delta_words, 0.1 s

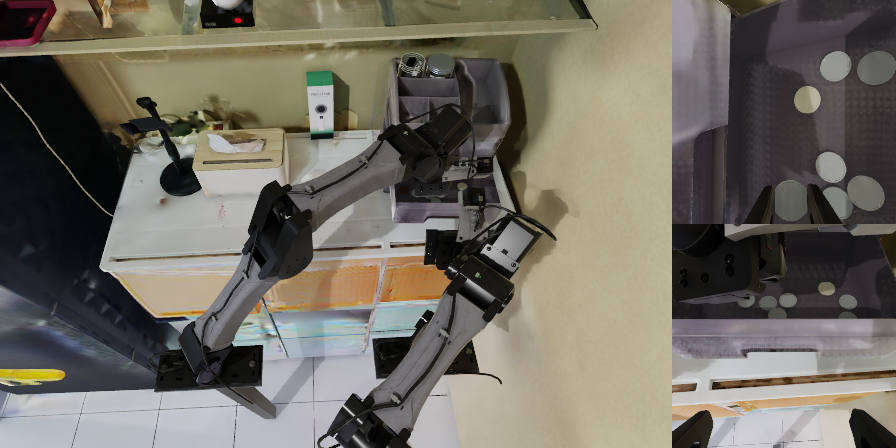R 231 651 375, 1 63 78, 100 0 -1, 91. L 226 665 528, 44 79 42, 2 46 -89, 22. Camera 779, 0 85 52, 100 0 0

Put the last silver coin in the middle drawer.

R right 0 open 1 L right 12 down 8 away 5 tipaway 1 cw 1 tipright 1 open 15
